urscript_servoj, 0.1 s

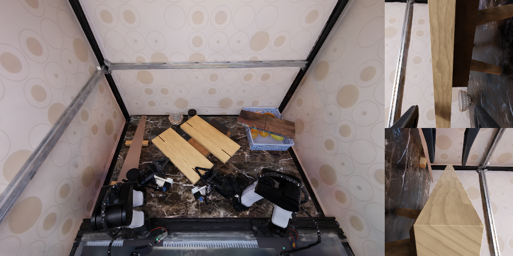R joints 59 105 24 81 9 -91, 235 49 139, 63 78 0, -1 1 100, 19. L joints 8 83 4 73 55 95, 279 210 137, 69 -72 -6, -5 3 -100, 58. Camera -121 74 891, 65 0 -76, -1 -100 -1
servoj([1.0370, 1.8330, 0.4171, 1.4211, 0.1522, -1.5853]) # right
rq_move(204) # right
servoj([0.1360, 1.4422, 0.0617, 1.2729, 0.9537, 1.6497]) # left
rq_move(101) # left

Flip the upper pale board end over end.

rq_move(255) # right
servoj([0.1303, 1.4530, 0.0586, 1.3094, 0.9509, 1.6311]) # left
rq_move(99) # left
